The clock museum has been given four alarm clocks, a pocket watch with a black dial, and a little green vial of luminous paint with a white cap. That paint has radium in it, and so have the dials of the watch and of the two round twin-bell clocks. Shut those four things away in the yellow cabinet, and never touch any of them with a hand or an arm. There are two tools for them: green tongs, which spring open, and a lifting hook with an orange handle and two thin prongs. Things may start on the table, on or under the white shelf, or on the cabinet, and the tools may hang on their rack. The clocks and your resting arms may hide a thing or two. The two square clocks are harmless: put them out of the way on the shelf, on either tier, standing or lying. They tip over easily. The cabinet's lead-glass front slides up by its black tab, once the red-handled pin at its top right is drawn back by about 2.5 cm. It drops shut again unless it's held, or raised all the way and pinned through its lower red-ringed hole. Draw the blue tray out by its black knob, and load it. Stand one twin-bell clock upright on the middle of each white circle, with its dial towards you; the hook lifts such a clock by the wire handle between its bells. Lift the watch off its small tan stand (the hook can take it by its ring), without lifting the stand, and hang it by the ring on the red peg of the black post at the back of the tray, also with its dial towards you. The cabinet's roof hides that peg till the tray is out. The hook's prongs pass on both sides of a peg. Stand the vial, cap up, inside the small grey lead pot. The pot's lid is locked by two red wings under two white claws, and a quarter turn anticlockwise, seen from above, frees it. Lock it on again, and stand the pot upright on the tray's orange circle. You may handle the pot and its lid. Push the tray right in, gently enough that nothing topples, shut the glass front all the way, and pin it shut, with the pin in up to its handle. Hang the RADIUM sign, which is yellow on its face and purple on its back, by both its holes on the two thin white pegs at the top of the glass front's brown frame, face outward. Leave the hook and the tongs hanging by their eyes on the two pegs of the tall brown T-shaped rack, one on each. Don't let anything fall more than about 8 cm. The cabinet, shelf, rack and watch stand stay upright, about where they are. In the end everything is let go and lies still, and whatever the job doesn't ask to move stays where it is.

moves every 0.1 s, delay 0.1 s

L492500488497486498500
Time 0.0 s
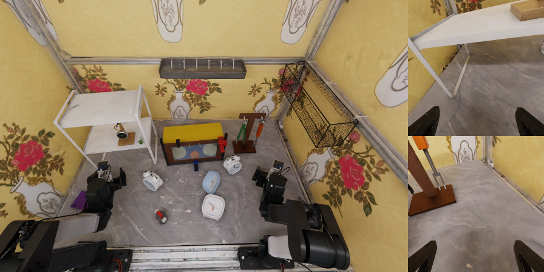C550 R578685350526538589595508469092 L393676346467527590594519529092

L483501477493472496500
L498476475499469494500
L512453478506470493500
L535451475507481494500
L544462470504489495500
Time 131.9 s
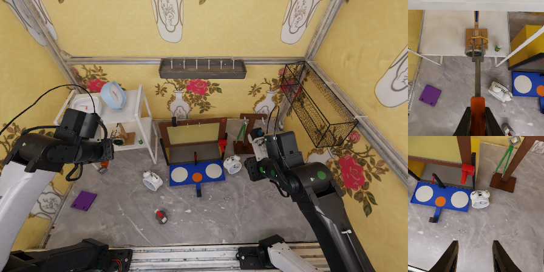C550 R540629327482576562596500528040 L417623335491581558599500516016

hold
L502502494501494500490
L504506488501488501490
L521512479501490501490
L532519472501492500490
L544526470500495501490
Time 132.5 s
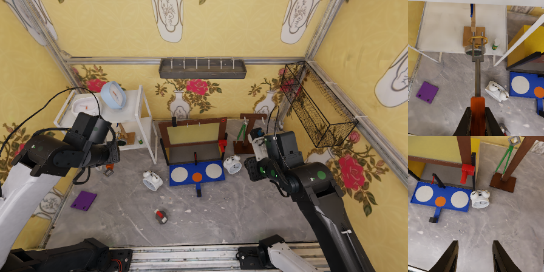C550 R540629327482576562596500528040 L424625332488580559598500520016

L548529473500495502490
L552529481502495501490
L555532489503495500490
L554536494503495500490
L552536497503496500490
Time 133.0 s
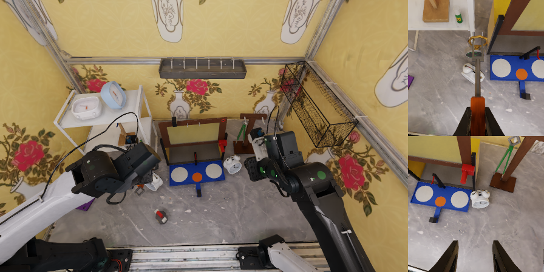C550 R540629327482576562596500528040 L450635322492580559599499514016

L551534502503496500490
L550533505503496501490
L549534506503496502490
L550533506504497502490
L548531506504498502490
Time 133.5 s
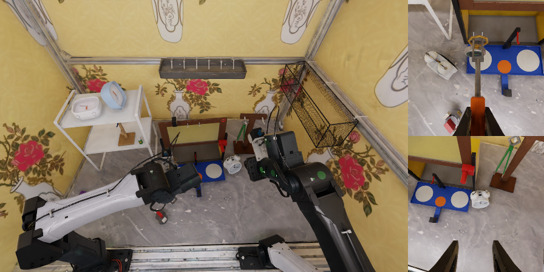C550 R540629327482576562596500528040 L474651321492581558599500514016

L546531505504498503490
L538528505503498503490
L532524504503499504490
L518516504503499505490
L509509503503499505490
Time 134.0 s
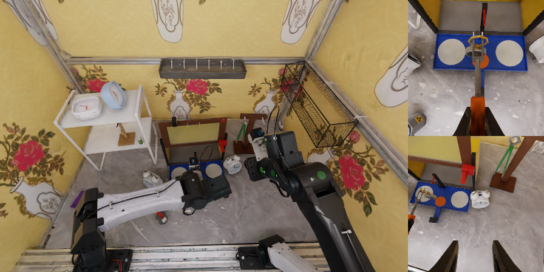C550 R540629327482576562596500528040 L495665322494581559599498513016

L498503503503499505490
L493500502503499506490
L489497501501500506490
L488495499500500505490
L488496498500500505490
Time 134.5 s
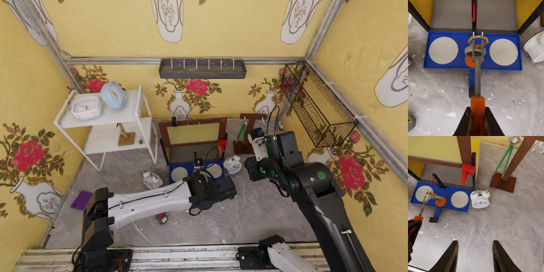C550 R540629327482576562596500528040 L498666322494580559599497513016

L487496498500500505490
L487496498500500506490
L487496498500500506490
L487496498500500506490
L488496499500500505490
L488496499500500505490
L489496499500500505490
L490496499501500504490
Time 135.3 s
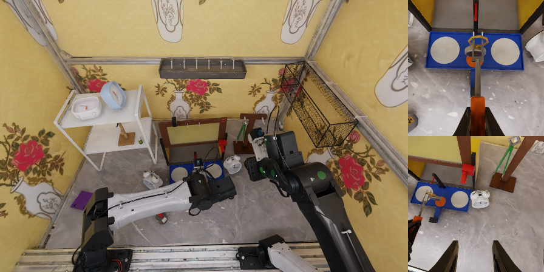C550 R540629327482576562596500528040 L497667322493581559599498513016

L491496499501500504490
L491496500501500504490
L491496500501500504490
L491496500501500504490
L491496500501500504490
L491496500501500504490
L492496500501500503490
L494496500
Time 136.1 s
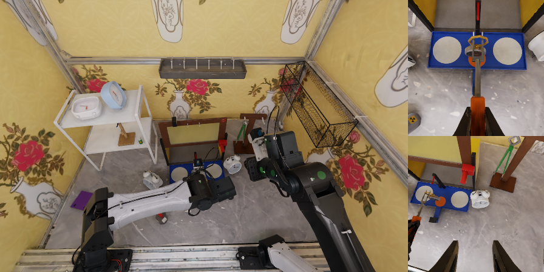C550 R540629327482576562596500528040 L496667322492581558599500513016

L496496501
L497496501
L497496501
L497496500
L497496501
L497496501
L497496501
L497496501
L497496501
L497496500
L498496500
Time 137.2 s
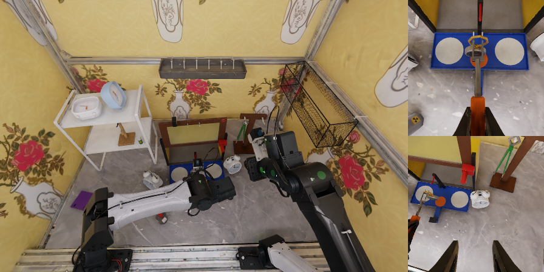C550 R540629327482576562596500528040 L496666322491580559599502513016

L498497500
L498498500
hold
hold
hold
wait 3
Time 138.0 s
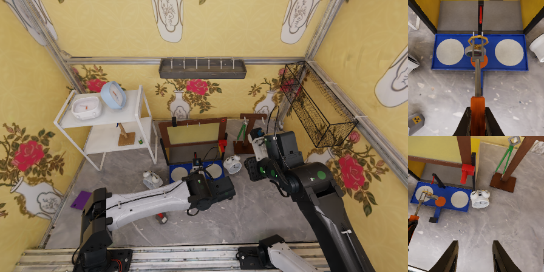C550 R540629327482576562596500528040 L495665322491580559599501513016

hold
L499502500
L499502500
L502500506500501499490
L505498513499502497490
L505503518499501499490
L505509521498500500490
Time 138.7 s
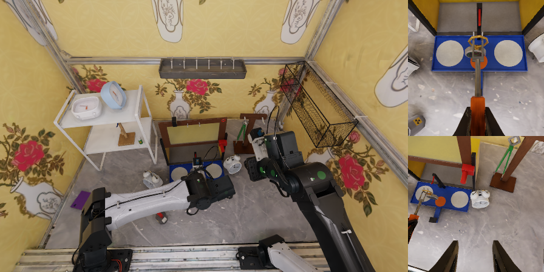C550 R540629327482576562596500528040 L495665323491580560599502512016

L506509518
L508511515
L509513509
L510515505
L509511501498501499490
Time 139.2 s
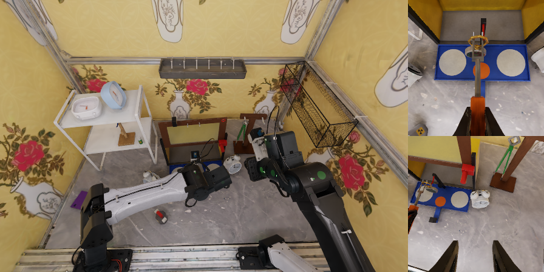C550 R540629327482576562596500528040 L493664329490579560599503513016

L508507498
L507507498
L507507498
L507507500
L507507500
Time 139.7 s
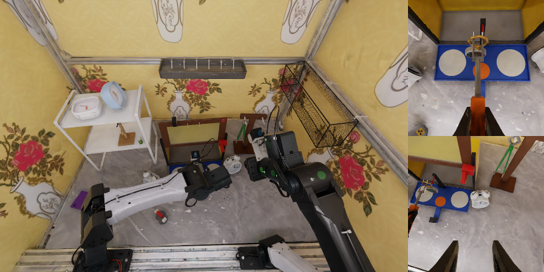C550 R540629327482576562596500528040 L493664329490579560599503512016

L507507500
L507507500
L507507500
L507507500
L507507500
L507507500
L507507499
L506507499
L506507500
L512511499498500498490
L517516499497500497490
L517516499497500497490
L516515499497500497490
L509509498497500498490
L503503498498500499490
L502502498
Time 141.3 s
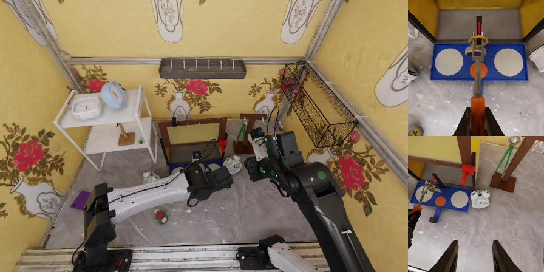C550 R540629327482576562596500528040 L495665329491580560599502512016

L502503498
L502502499
L503502499
L503502499
L503502499
L503502499
L503502499
L503502499
L503502499
L503502499
L503502499
L503502499
L502502499
L501502499
L500503499
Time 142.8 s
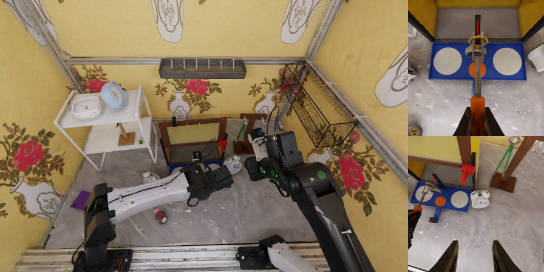C550 R540629327482576562596500528040 L496665329492580559599501512016

L500503499
L503507504
L505511509498501500490
L504511512
L503509513
L500505514500500500490
L499503514
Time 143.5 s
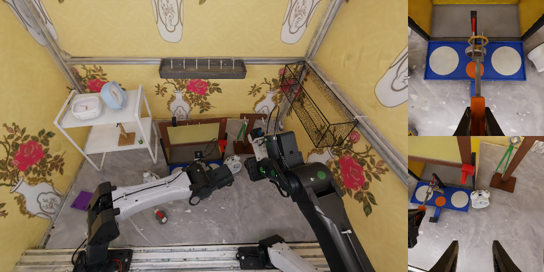C550 R540629327482576562596500528040 L497667331493581558599500512016

L496509510500500502490
L494515506499500504490
L494514504498500504490
L495514502498501504490
L493506500500501503490
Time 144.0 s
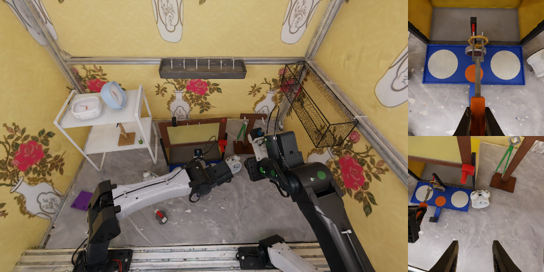C550 R540629327482576562596500528040 L497667333493581558599499513016

L493499498
L492499498
L492499498
L493499500
L493499500
L493499500
L493499499
L493499499
L493499499
L493498499
L493499499
L494499499
L494499499
L494499499
L490497502501500502490
L487496505502499501490
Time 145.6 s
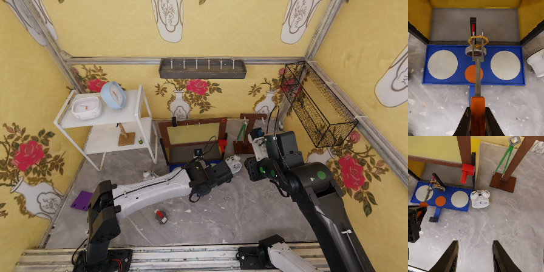C550 R540629327482576562596500528040 L497667333493581559599499512016

L487496505
L490496504
L496496502501500500490
L500496499500501500490
L500496499
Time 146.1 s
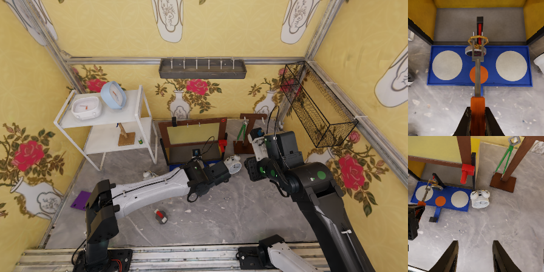C550 R540629327482576562596500528040 L494668334491581558599502513016

L500496499
L500495500
L500495500
L501495501
L500495500
L500495501
L500495500
L501495501
L501495500
L500495500
L500495501
L500495501
L502499501501500498490
L504504501
L503507501
L501510501
L499517501500500501490
L499523501499500502490
L498522500
L498519500499500503490
